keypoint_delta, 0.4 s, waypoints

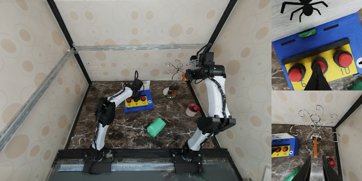R 359 498 561, -2 72 69, 100 -2 5, 27. L -10 769 569, 7 92 39, 98 1 -20, 0. Camera 883, -1 76 65, 100 1 0

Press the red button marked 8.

R500500500495500500504500500 L541473502507500497498501499
